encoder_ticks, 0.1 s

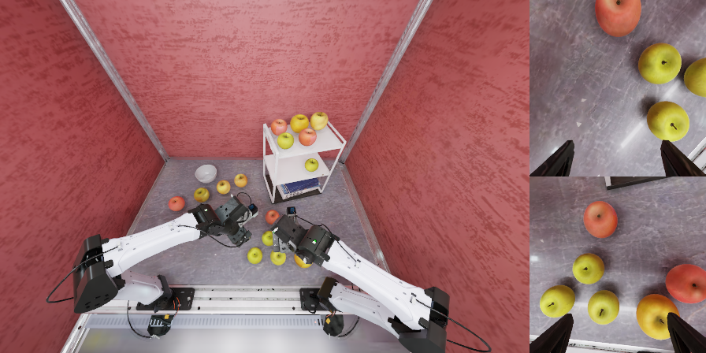R joints 52 62 55 -63 17 44, 178 -159 154, 44 6 -89, 9 -100 -3, 91. L joints -52 88 68 -47 0 -3, 219 25 127, 24 -30 -92, -76 -65 2, 77. Camera -52 -62 799, 64 -1 -77, 0 -100 1
2637,2748,2668,1333,2243,2547,91,1454,3048,2823,1508,2046,2017,77

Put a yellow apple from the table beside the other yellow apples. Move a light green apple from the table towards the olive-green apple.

2614,2680,2637,1215,2201,2583,91,1402,3110,2868,1547,2039,2031,78
